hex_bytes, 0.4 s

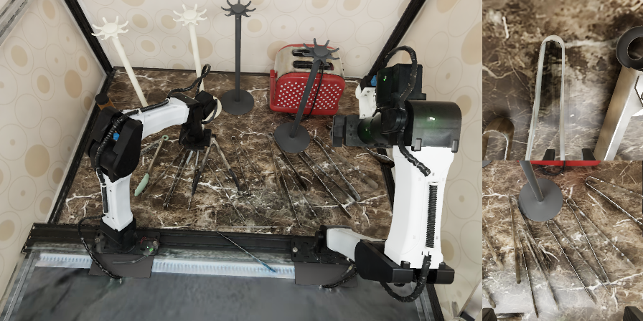R 277 523 358, 1 87 49, 100 0 -2, 91. L -138 827 497, 1 100 4, 100 -1 -8, 17. Camera 862, 2 88 48, 100 -2 0

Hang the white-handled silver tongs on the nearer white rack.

8008008008008008000007DC7EC86881E7E97F2D22
